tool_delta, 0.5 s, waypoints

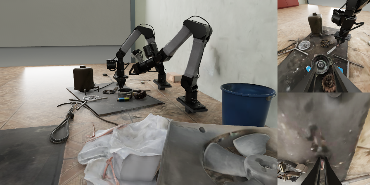R -134 397 1561, 0 100 2, 90 -1 43, 9. L -38 238 1323, -72 45 54, 60 1 80, 42. Camera 410, 0 27 96, 100 0 0

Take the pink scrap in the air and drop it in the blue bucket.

R494496426500497498491 L500500500500500500501
